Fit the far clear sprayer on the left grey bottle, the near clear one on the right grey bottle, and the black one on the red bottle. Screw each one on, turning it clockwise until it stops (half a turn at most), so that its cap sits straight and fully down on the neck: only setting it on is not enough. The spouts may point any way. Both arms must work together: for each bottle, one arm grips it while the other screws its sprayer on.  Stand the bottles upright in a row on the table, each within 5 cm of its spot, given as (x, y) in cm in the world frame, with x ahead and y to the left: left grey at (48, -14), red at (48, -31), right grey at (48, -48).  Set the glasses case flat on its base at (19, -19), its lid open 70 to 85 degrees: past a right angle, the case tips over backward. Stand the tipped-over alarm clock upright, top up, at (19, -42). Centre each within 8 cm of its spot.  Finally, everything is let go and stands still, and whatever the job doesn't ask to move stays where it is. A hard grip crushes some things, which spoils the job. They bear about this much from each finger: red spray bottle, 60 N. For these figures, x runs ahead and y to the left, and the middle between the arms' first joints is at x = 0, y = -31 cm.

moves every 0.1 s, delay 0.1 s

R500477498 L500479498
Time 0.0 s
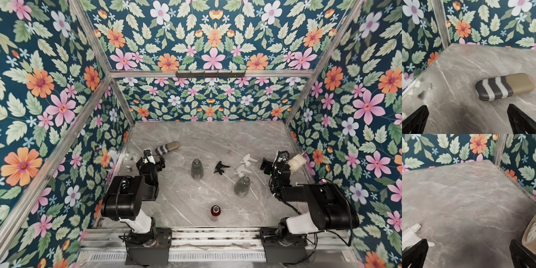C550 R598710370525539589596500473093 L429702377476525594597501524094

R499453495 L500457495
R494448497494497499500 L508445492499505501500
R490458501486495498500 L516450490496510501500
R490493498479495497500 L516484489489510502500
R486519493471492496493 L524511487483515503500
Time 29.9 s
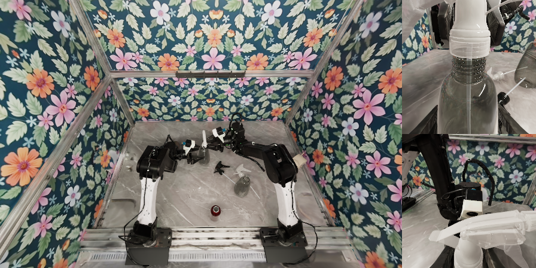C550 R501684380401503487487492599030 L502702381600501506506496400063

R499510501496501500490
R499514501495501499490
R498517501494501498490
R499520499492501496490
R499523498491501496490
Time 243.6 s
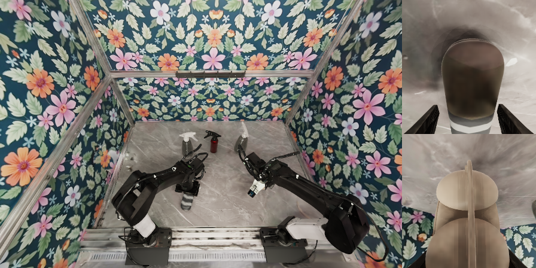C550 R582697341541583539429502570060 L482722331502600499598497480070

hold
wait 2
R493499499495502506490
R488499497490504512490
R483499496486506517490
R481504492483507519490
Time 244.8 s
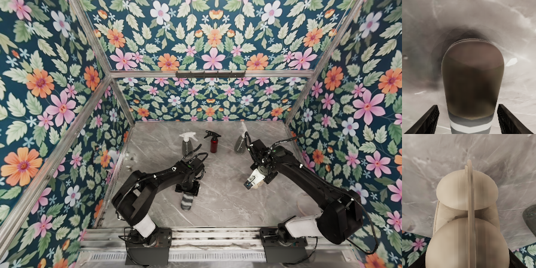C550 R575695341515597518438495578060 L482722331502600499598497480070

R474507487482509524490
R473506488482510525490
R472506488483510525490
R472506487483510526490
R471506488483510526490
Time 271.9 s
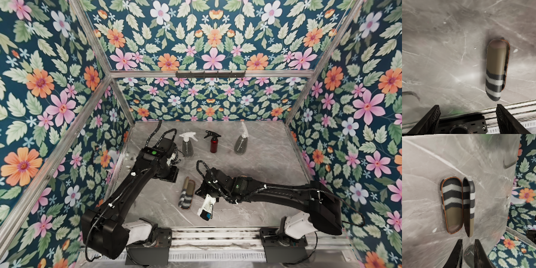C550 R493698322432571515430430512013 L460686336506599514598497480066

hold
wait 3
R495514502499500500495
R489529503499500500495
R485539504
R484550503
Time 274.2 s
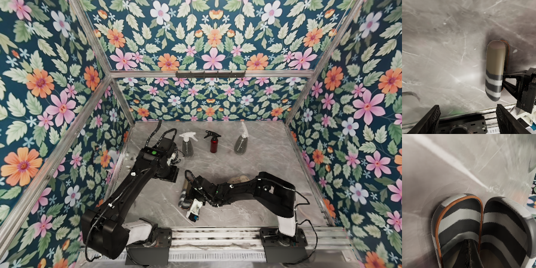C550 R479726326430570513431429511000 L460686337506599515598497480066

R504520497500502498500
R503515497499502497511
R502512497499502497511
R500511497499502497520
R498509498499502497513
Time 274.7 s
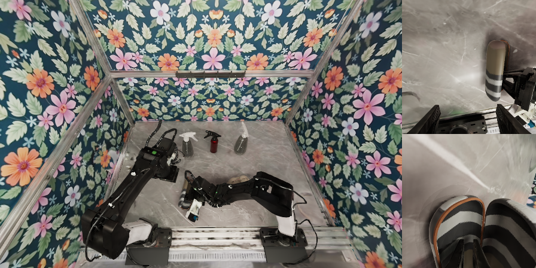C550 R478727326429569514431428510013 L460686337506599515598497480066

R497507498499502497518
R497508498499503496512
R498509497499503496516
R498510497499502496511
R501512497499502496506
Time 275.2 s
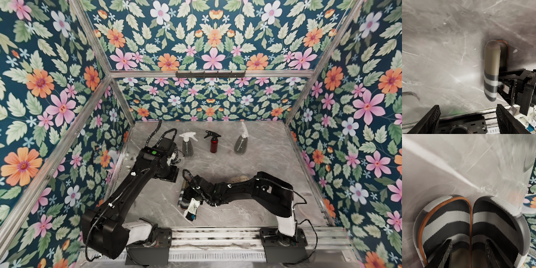C550 R475724327429569514432427510040 L460686337506599515598497480066

R503514497499502496500
R504515497499502496500
R503515497499502496500
R506514496499502496495
R510514496499502496495
R512512496499502496494
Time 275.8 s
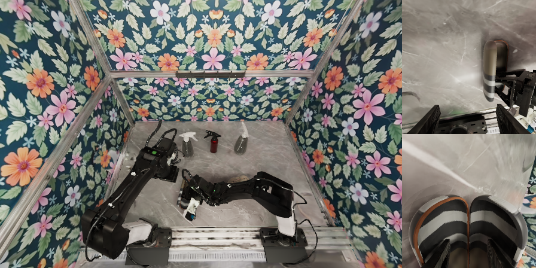C550 R475724327429569514432428510040 L460686337506599515598497480066

R514511495499502496494
R513505495499502496494
R511498496499502497494
R514488496500502498494
R518482496500502498494
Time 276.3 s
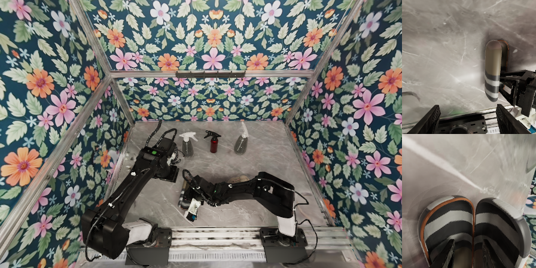C550 R477723326430570513431429511029 L460686337506599515598497480066

R526479494499502498494
R531480492499502497494
R535478491498502496494
R537476491498502495494
R536468491498501495494
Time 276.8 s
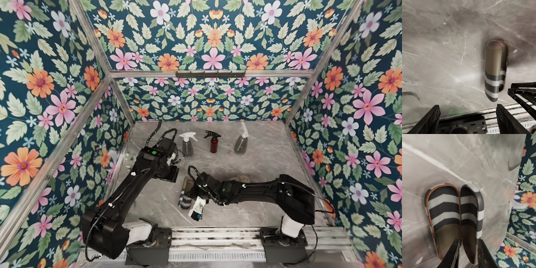C550 R483709324428568515432427510020 L460686337506599515598497480066

R535462490498500495494
R527479491497500494495
R516495494497500494500
R509509496497500494500
R507514497497500495500
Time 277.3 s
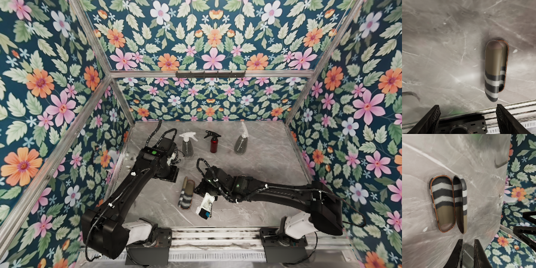C550 R492695322429568516432427511012 L460686337506599515598497480066

R504511498498500496500
R502509499
R502509499
R501508499
R501507500
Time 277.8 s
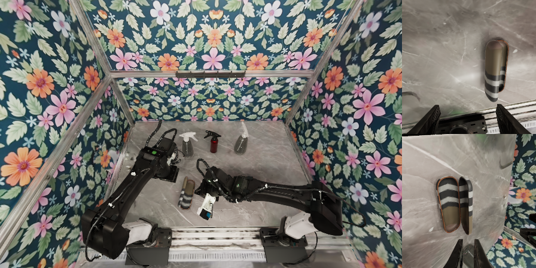C550 R493696322431570515430429512012 L460686337506599515598497480066

R501507500
R500507500
R500507500
R500507500
R500507500
R500507500
R500507500
R500507500
R500506500
R500504500
R500502500
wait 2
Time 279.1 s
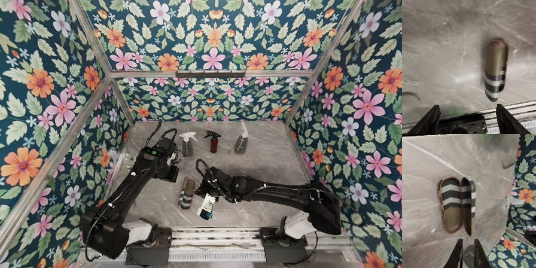C550 R493697322431571514430430512012 L460686337506599515598497480066

hold
hold
hold
hold
hold
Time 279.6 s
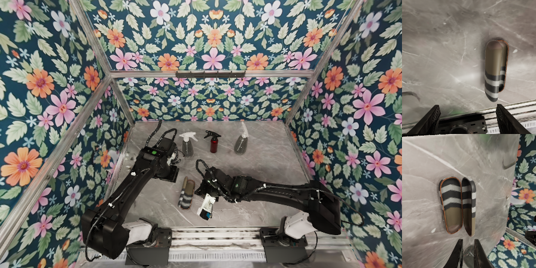C550 R493697322432572514429430512012 L460686337506599515598497480066

hold
hold
hold
hold
hold
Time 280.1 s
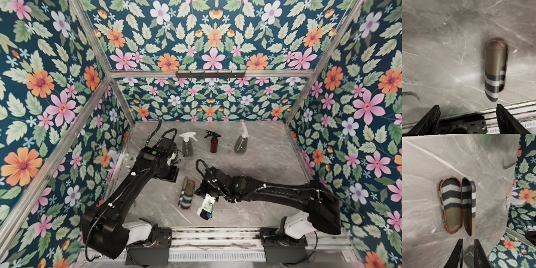C550 R493697322432572514429430512012 L460686337506599515598497480066

done
